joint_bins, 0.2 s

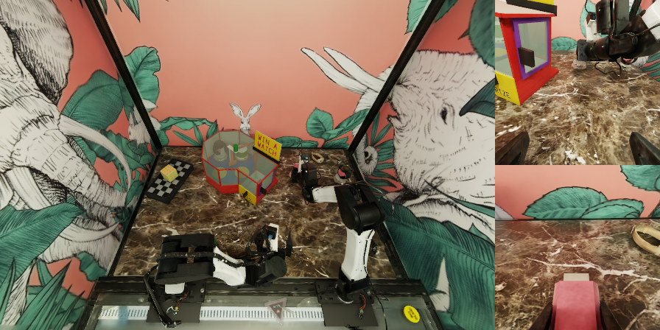R joints 14 118 60 32 12 6, 532 -207 72, 91 1 -42, 0 -100 -1, 38. L joints -85 103 38 44 -64 -27, 180 -60 125, 92 -35 -17, -33 -93 15, 91. Camera -122 58 874, 65 0 -76, 1 -100 1

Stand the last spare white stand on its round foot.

128 129 126 131 129 129 75 128 128 128 128 128 128 254
